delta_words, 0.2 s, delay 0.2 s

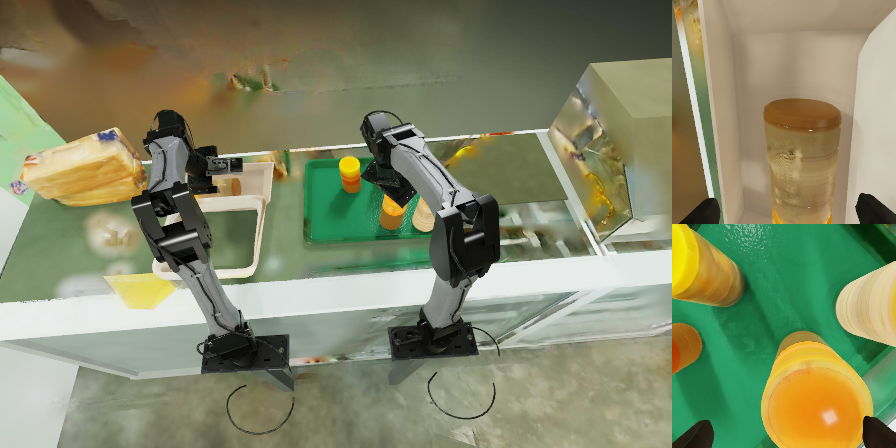R 128 746 537, 16 96 25, 72 6 -69, 88. L -353 780 613, 15 92 36, 5 35 -93, 81. Camera 897, -2 86 50, 100 2 0

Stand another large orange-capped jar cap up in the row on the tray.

R left 19 up 11 near 28 tipaway 4 cw 2 tipleft 3 open 1 L left 1 down 29 near 11 tipnear 4 cw 1 close 1
